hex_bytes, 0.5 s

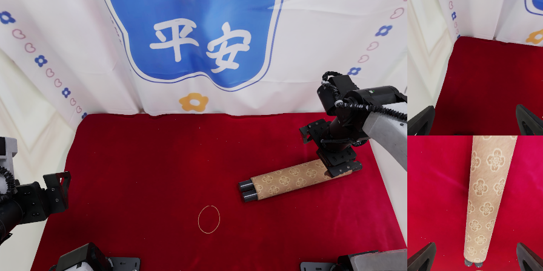R 281 586 269, 1 100 5, 36 5 -93, 94. L -328 419 151, -10 67 74, 99 0 14, 94. Camera 718, -4 86 50, 100 4 0

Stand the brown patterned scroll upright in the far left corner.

7A17FF8847AD7E08F20007FE7FC80080780C7F9000
